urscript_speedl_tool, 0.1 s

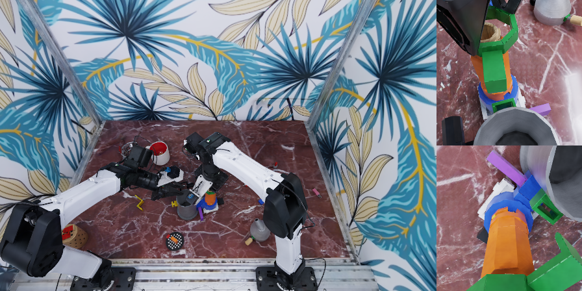R -18 723 380, -3 100 2, -80 -3 60, 47. L -127 723 366, 82 57 0, 0 0 -100, 24. Camera 883, 1 78 62, 100 -1 0

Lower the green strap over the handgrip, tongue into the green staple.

speedl(in_tool([-0.003, 0.001, 0.011, 0.00, 0.00, 0.00]), a=5) # right
rq_move(162) # right
speedl(in_tool([0.000, 0.000, 0.000, 0.00, 0.00, 0.00]), a=5) # left
rq_move(192) # left
